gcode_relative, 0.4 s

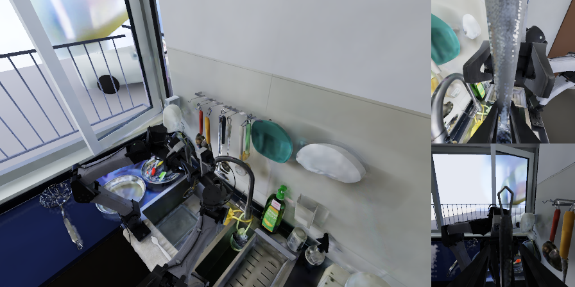R 212 -13 503, 4 96 28, 100 -4 0, 50. L 213 -11 439, 15 -98 -14, -99 -15 2, 17. Camera -95 -428 984, 57 52 -63, 67 -74 -1

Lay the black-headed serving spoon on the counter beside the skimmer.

T1 G91 G1 X-0.6 Y-0.2 Z1.6 A0.1 B-0.3 C0.0 S49.7
T2 G91 G1 X2.9 Y42.0 Z9.6 A0.8 B0.5 C6.5 S0.0
